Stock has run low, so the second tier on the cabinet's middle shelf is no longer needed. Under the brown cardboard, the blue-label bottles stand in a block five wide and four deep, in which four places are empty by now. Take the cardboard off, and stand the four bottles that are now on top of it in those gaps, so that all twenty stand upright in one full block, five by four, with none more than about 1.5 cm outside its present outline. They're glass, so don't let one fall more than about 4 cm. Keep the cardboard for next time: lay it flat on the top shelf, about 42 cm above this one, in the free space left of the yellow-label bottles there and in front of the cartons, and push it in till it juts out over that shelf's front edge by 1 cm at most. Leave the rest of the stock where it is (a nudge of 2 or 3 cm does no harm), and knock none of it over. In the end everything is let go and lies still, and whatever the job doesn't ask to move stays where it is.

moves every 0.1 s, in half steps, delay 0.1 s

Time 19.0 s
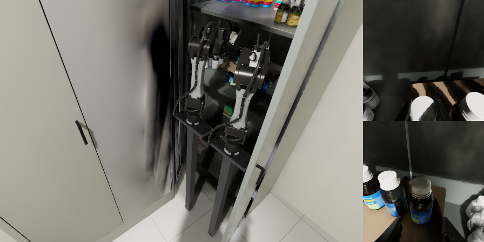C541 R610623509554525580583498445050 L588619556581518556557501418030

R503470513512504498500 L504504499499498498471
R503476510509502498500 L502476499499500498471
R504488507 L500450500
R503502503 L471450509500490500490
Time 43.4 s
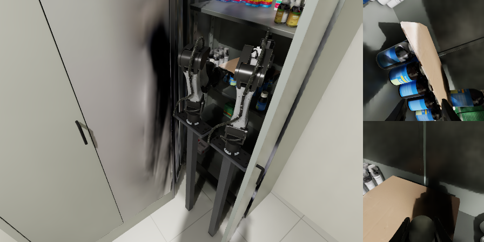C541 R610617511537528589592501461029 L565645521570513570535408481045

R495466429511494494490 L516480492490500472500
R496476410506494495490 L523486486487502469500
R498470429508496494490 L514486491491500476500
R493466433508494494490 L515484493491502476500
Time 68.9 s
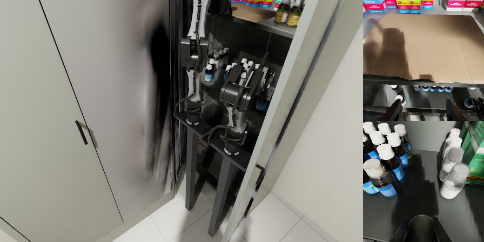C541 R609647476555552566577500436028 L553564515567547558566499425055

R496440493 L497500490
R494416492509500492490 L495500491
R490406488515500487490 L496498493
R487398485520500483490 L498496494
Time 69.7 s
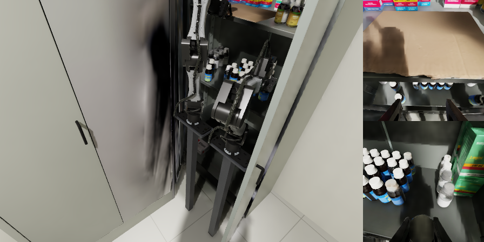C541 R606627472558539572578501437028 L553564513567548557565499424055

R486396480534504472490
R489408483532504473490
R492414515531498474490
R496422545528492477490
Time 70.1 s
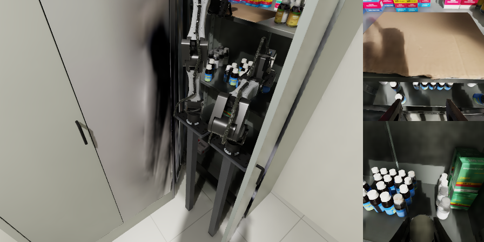C541 R603616470561523576578500438028 L553564513567548557565499424055

R499434543524492482490
R502444558520490486490
R502442568519488489490
R500434575521486488490
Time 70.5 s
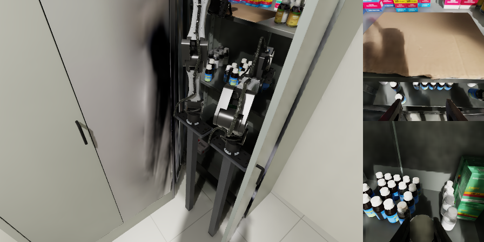C541 R603616477558520579581499441028 L553564513567548557565499424055

R499428584522484489490
R499422587524482488490
R496422583525482490490
R496426586524480491490
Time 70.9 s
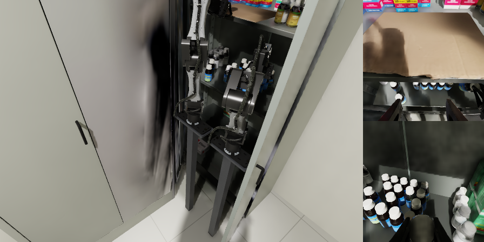C541 R604617490552521583585499447028 L553564513567548557565499424055

R493428589524480491490
R493430586521480491490
R495438585519482492490
R497446578516484494490
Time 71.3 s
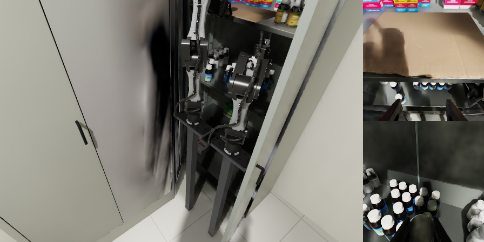C541 R605616503545520587589500454028 L553564513567548557565499424055

R498450572513486494490
R496452561513488494490
R494458546512490495490
R497462537507494496490
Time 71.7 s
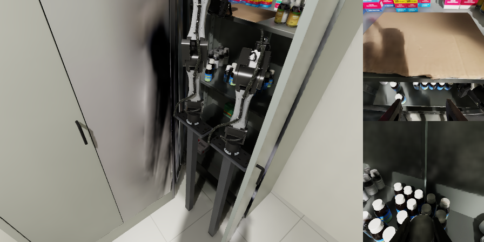C541 R606617513540521589591500459028 L553564513567548557565499424055

R497466531507496496490
R496468527506496498490
R498474523
R499478521504498499490
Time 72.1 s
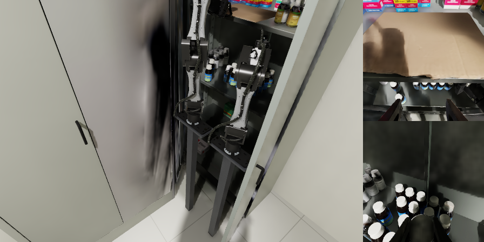C541 R606618517539522590592500460028 L553564513567548557565499424055

R498478523503498500490
R498476523
R497472518504498499490
R497470513506498498490
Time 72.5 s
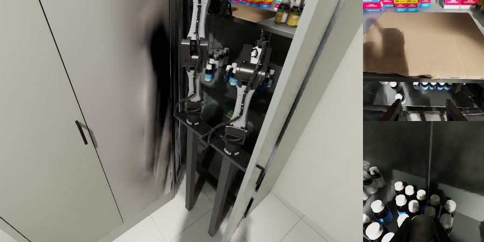C541 R606620519538525589592500461028 L553564513567548557565499424055

R498466510506498498490
R498464510507498496490
R496462511510498497490
R498464510510498497490
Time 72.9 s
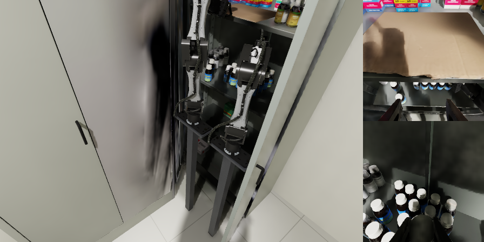C541 R606620519538526589592500461028 L553564513567548557565499424055

R496466508509498498490
R497474505507498496490
R497482503
R497490503
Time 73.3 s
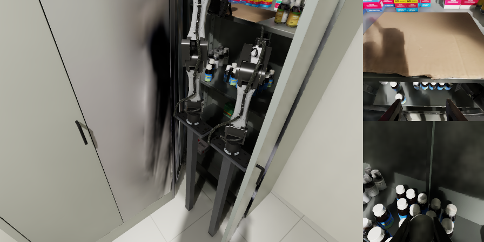C541 R606617520538523590592500461028 L553564513567548557565499424055

R498492501
R500494500
R502496499
hold
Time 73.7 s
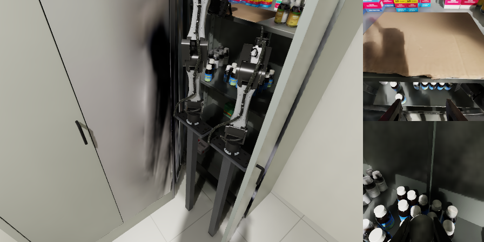C541 R606616520537522590592500462028 L553564513567548557565499424055

hold
hold
hold
R503524503491502505490 L494530508500494500500
R504548507484500508490 L487558516500490500500
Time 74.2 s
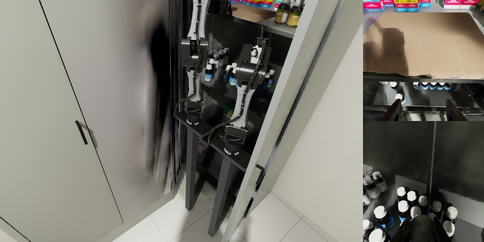C541 R606616521537522590592500462028 L553564513567548557565500424055

R504548507484500508490 L487556516500490500500
R503564510479500509490 L484548521504488499500
R503570510478502511490 L481546531509486498500
R505574512475502510490 L477568532506482501500
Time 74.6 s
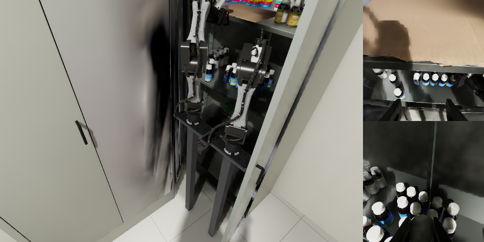C541 R606620522537527589592500462028 L551575514564551558568498427055

R503560510479502509490 L483546527507486499500
R502562509479500509490 L483544530509486498500
R502562509479500509490 L481548531510484500500
R503568510478502511490 L477570532507482499500
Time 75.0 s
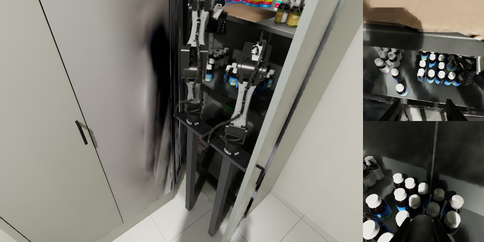C541 R607627523536535587592500462028 L548586517560551562573498431055

R501560507481502508490 L483548527507486499500
R502562506481502508490 L480544529509486498500
R502562506481502508490 L480546532509484498500
R505568509481502508490 L477568532507482499500
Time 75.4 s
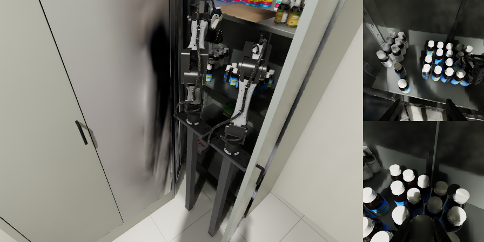C541 R608634525534541584593500462028 L546597520555552565577498436055

R502560506482502507490 L482550525506486501500
R501556504482502507490 L481546531507486499500
R501552504484502508490 L480548535510484500500
R504552507485500507490 L479568538507482499500
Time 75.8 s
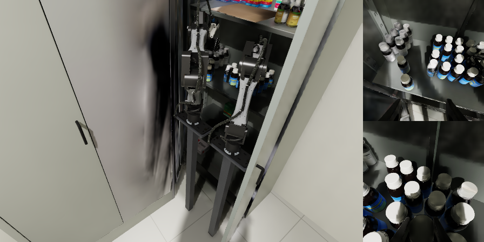C541 R608640527533546582593500462028 L544608523551553568581498441055

R503550503485502507490 L483550530507486499500
R500542497487502506490 L488542539509486498500
R499530496488502505490 L490542547512486498500
R499522496491502505490 L492562553509484498500
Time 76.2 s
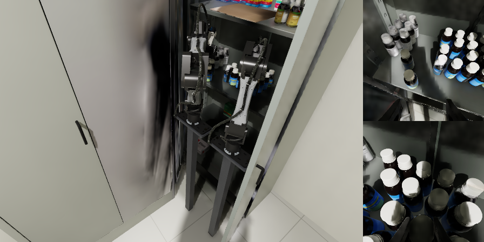C541 R609643528533549581593500462028 L542618527546553571584499446055

R499522496493502504490 L495550544506488498500
R499524496493502504490 L496544548507488499500
R499524496493502504490 L501540554512490498500
R499520496493500504490 L502558558509488498500
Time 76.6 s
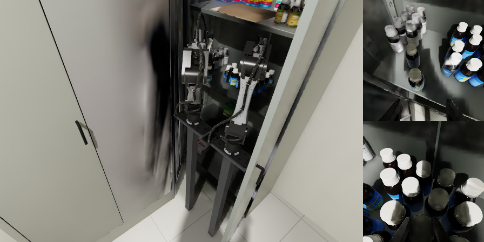C541 R608644528533550580593500462028 L540629534541554573588499452055

R497512497 L502546543507490499500
L495544525509494498500
L487544513513496497500
R500500500500500500514 L489540506509496498500
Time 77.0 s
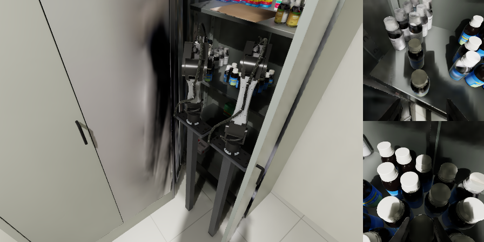C541 R608646527532552579593500462028 L540638539538554575589499455055

R500500500500500500514 L495524504506498498500
R500500500500500500513 L499494508509500498500
L498490507509500498500
R498474494 L500498503
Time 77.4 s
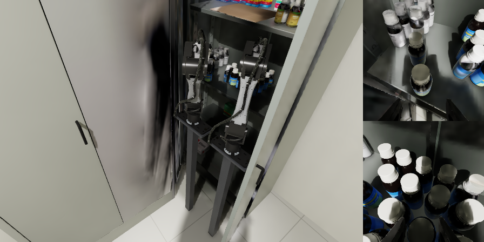C541 R608646527532552579593500462041 L540643539538553576590500455055

R497444490 L498500501
R496424470500504500515
R495412447500506500515 L499504498
R494426443500506500508
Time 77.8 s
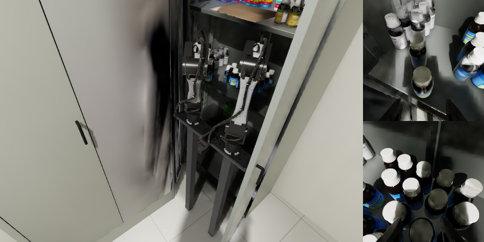C541 R608640527532552579593500462052 L539642539538551577590500456055

R498458426498510501500
R501490411494512502500
R504512392491516505500
R508510416493514504500
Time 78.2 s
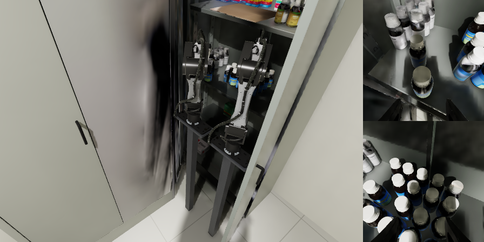C541 R606630518534550580592500461056 L540642539538551577590500456055

R508502418497514503500
R505502412497514503500
R506506394495516504500
R506500417497514503500
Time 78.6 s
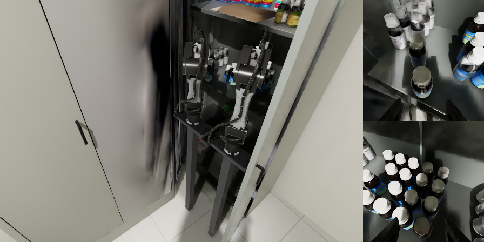C541 R607630506538551577590500456056 L540642539538551577590500455055

R503500419497512503500
R502510415495512504500
R503516397494516505500
R500512419495512504500
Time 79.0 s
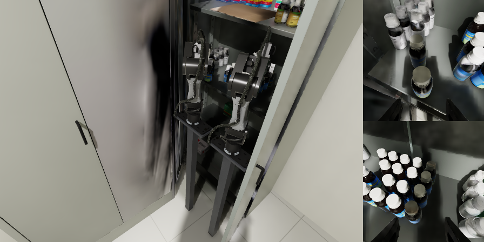C541 R608627494543550575587500451056 L540642539538551577590500455055

R497510422495510504500
R498516416494510505500
R498520398492512506500
R495518421494508505500
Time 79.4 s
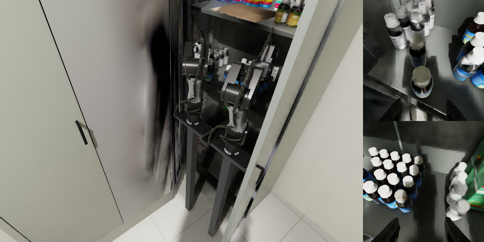C541 R609625482548549573583500445056 L540642539538551577590500455055

R490518425492506506500
R488526426489504506500
R489528421489506506500
R488524426491504505500
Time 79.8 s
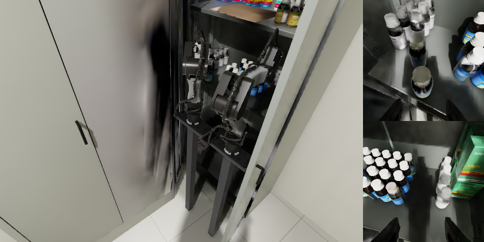C541 R609623471553548570580501439056 L540642539538551577590500455055

R486526452491500505500
R487532459491498508500
R486532465491498508500
R488530463492500506500
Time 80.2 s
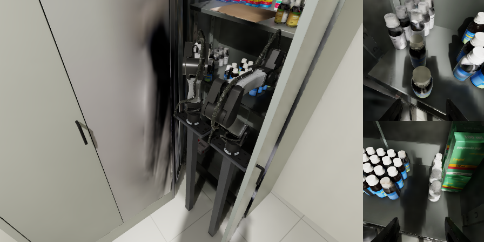C541 R609622462555549568578501437056 L540642539538551577590500455055

R489524468494500505500
R488526473494498505500
R490526475494498505500
R490526475494498505500
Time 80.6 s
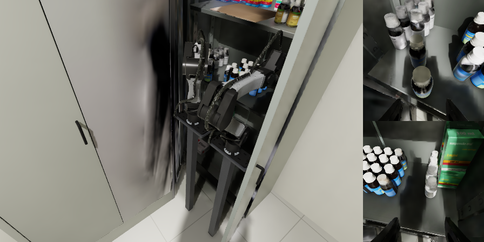C541 R609622459556549567577501436056 L540642539538551577590500455055

R488524473494500505500
R489524481494498505500
R489526486494498505500
R490526491494496505500
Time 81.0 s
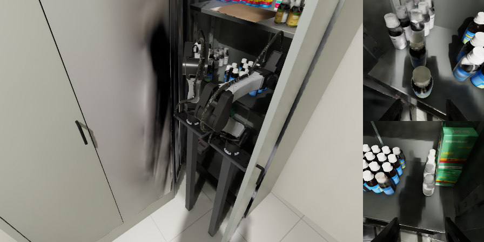C541 R609622456556550566576500435056 L540642539538551577590500455055

R491524492495498504500
R492524494495498504500
R492522494
R493518495
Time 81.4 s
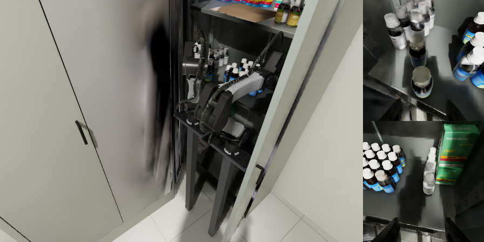C541 R609623456555551566576500436056 L540643539538551577590500455055

R496510495
R497506497
hold
hold
